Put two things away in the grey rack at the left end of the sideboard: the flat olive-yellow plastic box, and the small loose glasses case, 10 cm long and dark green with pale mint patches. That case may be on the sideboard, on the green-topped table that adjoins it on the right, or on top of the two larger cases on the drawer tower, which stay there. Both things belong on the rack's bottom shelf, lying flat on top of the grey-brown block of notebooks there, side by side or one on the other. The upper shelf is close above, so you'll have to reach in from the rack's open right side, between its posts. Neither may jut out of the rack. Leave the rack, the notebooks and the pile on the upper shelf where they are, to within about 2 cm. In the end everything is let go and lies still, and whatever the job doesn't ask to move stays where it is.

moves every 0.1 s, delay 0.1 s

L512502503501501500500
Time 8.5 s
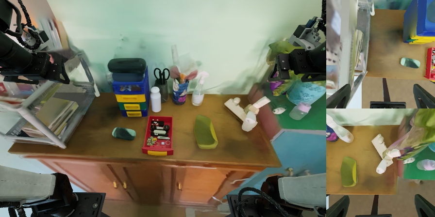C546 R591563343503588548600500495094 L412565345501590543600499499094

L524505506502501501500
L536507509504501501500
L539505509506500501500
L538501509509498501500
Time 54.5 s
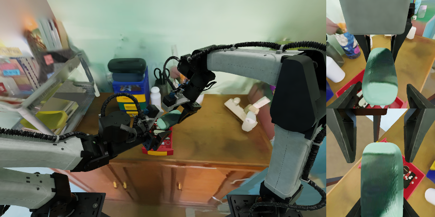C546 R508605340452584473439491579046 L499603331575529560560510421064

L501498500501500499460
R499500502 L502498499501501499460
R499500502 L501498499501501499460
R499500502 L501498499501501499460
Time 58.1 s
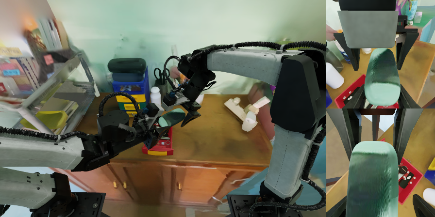C546 R507605341451583473439490579089 L500600331577524559558511419046

R502501498 L495509502497497503490
R505499500 L494509503497496503490
R507496501 L495509503497496503490
R511493502 L495508502497497503490
R517491502498501498500 L494509503497496503490
R525489502497502497500 L483508503497492503490
R530486500496502497500 L472507503496488503490
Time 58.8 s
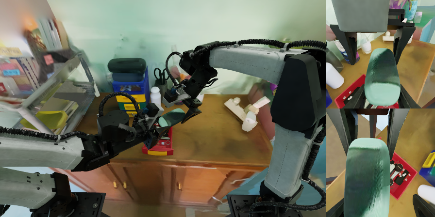C546 R510603344450583476441487580089 L500600331577524559558511419046

R532486496496504497500 L458508507496481504490
R534488492496506497500 L449512513494476505490
R527491488496505497500 L457519513493478506490
R528495483496507497500 L453525516491475507490
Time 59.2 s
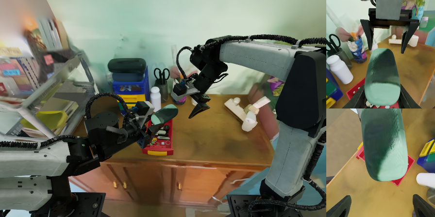C546 R517598347448583481447486584089 L491596332571520568567511427046

R530500482495509497500 L448527517491472507490
R526503484495508497500 L453524515492475506490
R526501489496511498500 L449521515493473505490
R526502491497512498500 L445522515492472506490
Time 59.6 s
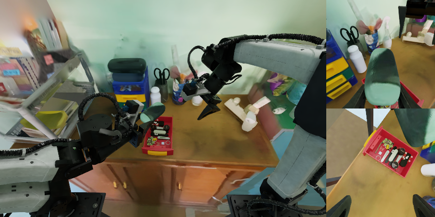C546 R525598343447583483453488588089 L482597335558522578579509439046

R522503491497511498500 L451522513493475506490
R514502494498507498500 L448522512493474505490
R506502495498503498500 L444524511493472506490
R504504495498502498500 L450523509493475506490
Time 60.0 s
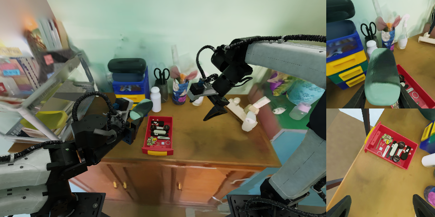C546 R529597343446583487461489591089 L471598339542523588589509455046

R504505494498501498500 L447520508493473505490
R504505494498501498500 L444521507493472505490
R504504494497501498500 L450520505494475505490
R504503494497501498500 L447521504494474505490
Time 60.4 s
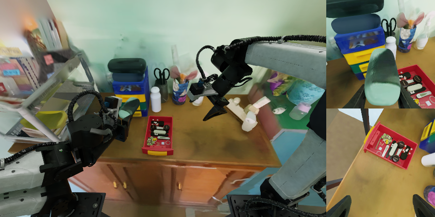C546 R529597343446583487461488591089 L460598341525524594596507473046

R504503494497501498500 L443522503494472505490
R504503494497501498500 L450520502494475505490
R504503494497501498500 L448519501494474505490
R504503494497501498500 L445518500494472504490
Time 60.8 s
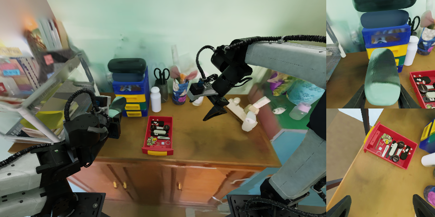C546 R529597343446583487461489591089 L451600343509525597599507489046

R504503494498501498500 L437517502495468504490
R504503494498501498500 L436515502496466503490
R504502495 L438514504496466503490
R503501497 L441513506496466503490
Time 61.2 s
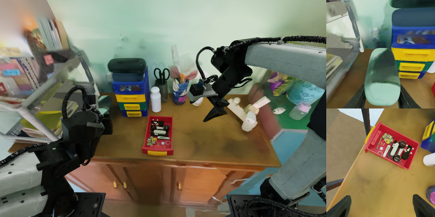C546 R529598342446583486462490592089 L436601346484525595599506516046

R503501497 L444508512497467501490
R503501497 L449497518501467499490
R503501497 L453488525505468497490
R503501497 L456486528507469497490
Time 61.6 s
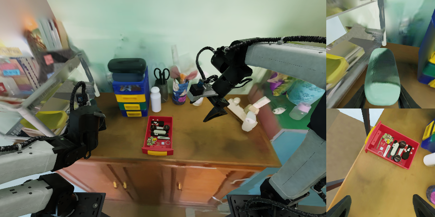C546 R529598342446583486462490592089 L422605352458530585590510541046

R503501497 L464488520507475498490
R502501498 L465492519507476499490
R502501499 L463494520507476499490
R502501499 L463497521505476500490
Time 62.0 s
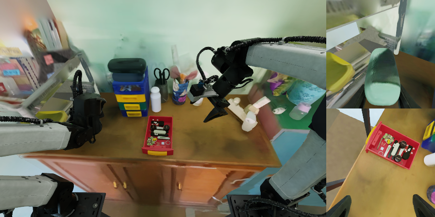C546 R529598341446583486462490592089 L414604362443528577581505558046

R502501499 L464502519506477501490
R502501499 L466508516506477501490
R502501499 L468516511505478502490
R502501499 L472518506504480503490
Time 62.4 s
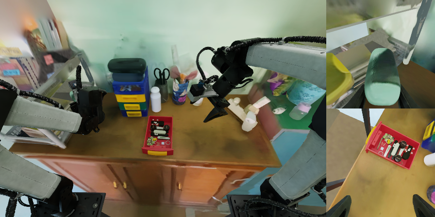C546 R529598341446583486462490592089 L406608370432526568571502570046

R502501499 L475517502505481504490
R502501499 L476516502504481504490
L474513502504481504490
L473510501503480503490
